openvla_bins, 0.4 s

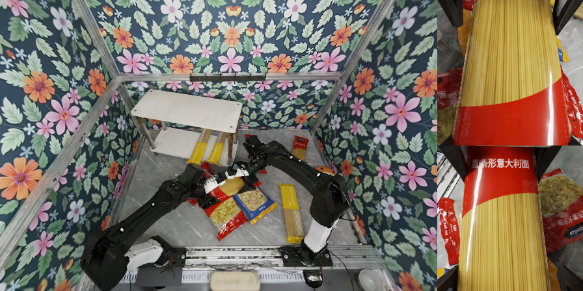R 77 167 800, -61 65 46, -35 -73 58, 94. L -19 215 788, 61 30 73, 39 69 -61, 73. Camera 897, -1 -63 -78

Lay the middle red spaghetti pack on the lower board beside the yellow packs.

140 110 108 128 133 133 255 128 128 128 127 127 128 90
